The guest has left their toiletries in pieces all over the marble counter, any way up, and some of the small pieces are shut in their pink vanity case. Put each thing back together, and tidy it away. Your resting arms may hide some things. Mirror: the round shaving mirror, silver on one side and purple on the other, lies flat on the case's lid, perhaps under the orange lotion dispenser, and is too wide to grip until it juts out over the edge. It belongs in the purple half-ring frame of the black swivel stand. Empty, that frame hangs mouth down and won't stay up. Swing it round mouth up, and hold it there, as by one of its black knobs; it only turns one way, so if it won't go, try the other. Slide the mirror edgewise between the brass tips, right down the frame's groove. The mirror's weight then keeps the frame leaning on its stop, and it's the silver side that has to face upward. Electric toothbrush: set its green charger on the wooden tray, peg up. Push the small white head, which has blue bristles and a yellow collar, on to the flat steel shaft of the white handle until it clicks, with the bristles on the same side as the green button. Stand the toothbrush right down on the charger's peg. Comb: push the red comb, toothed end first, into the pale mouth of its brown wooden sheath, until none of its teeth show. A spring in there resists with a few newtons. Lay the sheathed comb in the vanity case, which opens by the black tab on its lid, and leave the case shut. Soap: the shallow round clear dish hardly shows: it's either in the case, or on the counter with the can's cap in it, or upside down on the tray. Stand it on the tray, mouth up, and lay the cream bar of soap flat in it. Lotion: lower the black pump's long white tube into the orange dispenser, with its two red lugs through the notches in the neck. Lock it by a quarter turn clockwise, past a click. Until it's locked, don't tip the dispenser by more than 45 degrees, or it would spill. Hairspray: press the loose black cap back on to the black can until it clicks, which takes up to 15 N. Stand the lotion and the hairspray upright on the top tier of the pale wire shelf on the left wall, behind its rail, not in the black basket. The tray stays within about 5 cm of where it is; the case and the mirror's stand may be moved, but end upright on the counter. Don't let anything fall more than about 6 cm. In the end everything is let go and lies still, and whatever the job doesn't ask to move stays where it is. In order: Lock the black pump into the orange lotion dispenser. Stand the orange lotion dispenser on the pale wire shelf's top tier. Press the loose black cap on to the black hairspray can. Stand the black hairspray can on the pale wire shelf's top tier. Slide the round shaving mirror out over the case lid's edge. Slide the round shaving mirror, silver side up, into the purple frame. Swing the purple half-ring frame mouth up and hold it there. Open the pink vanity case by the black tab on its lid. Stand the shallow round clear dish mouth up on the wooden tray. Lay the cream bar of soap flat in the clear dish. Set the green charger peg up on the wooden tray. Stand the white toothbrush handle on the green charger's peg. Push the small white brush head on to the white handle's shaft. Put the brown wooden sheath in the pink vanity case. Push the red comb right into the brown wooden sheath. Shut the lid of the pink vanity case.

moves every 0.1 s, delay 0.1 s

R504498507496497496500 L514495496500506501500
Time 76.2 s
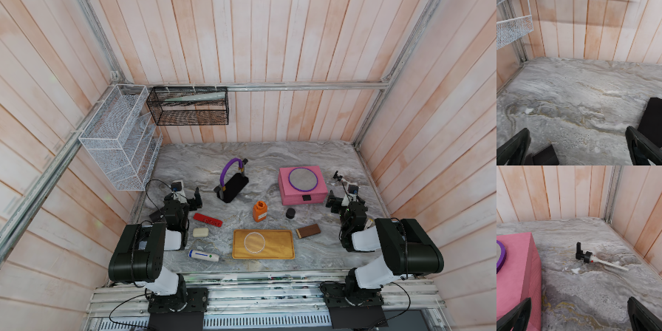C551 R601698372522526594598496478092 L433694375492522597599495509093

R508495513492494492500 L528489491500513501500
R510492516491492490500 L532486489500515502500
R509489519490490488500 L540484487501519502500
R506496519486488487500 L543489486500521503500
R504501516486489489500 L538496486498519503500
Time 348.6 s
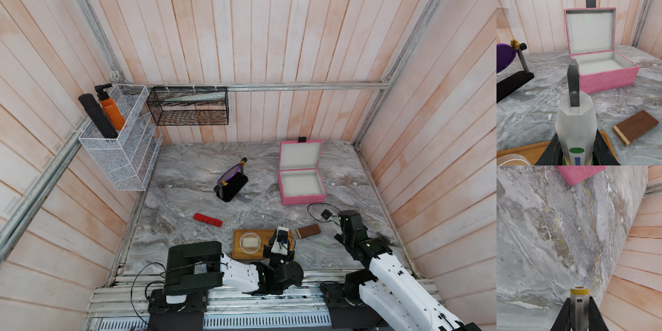C551 R597702337534569564551429549016 L529693328518518597598501481026

R492494487490482480490
R492493487491483480490
R492494487491482480490
R493494487491482480490
R494494488491482480490
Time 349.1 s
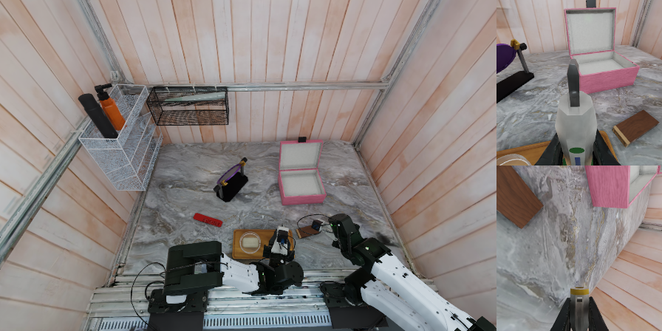C551 R589699334528569567521427566016 L529693328518518597598501481026

R493494488492482479490
R493495488492481479490
R493495487493481479490
R495494488494481479490
R495493489494481479490
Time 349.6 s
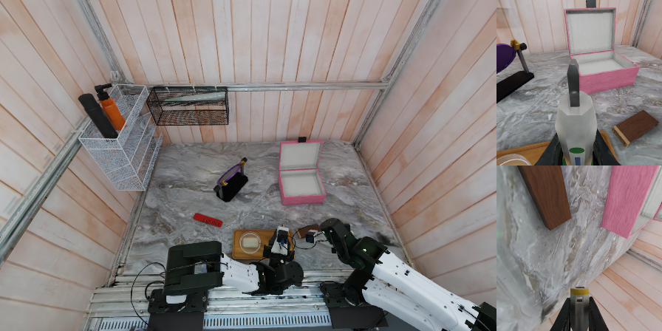C551 R582698331522569568488432573016 L529693328518518597598501481026

R495494489495481478490
R495494489495480478490
R495494489496480478490
R496493490497480479490
R496493491497479478490
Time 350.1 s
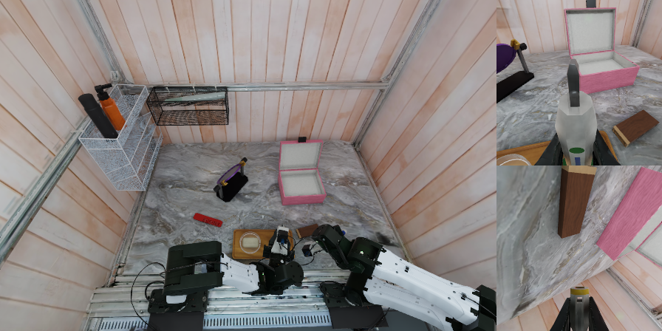C551 R575696328515570570455442568016 L529693328518518597598501481026

R496494491498479478490
R496494492498479478490
R495493492499478478490
R496493492500478478490
R495492492501478479490
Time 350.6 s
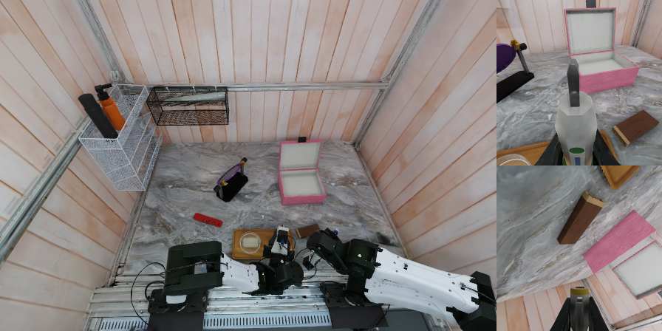C551 R569694325507570571428455552016 L529693328518518597598501481026

R495493492502478478490
R496493493502479479490
R498494495503481481490
R501494497503484483490
R505495498504489486490
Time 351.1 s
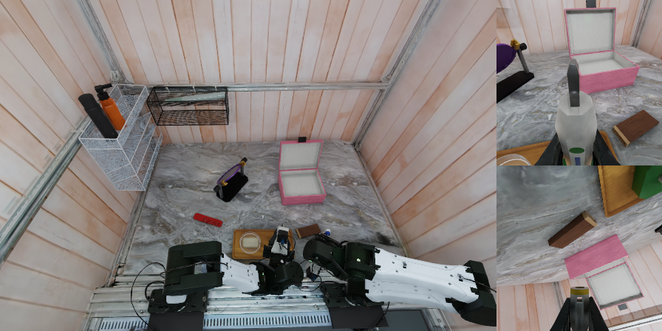C551 R563693321498570571410468529016 L529693328518518597598501481026

R504494498504491488490
R503494498504491488490
R504494499504492489490
R505495499504492489490
R505495499504493489490
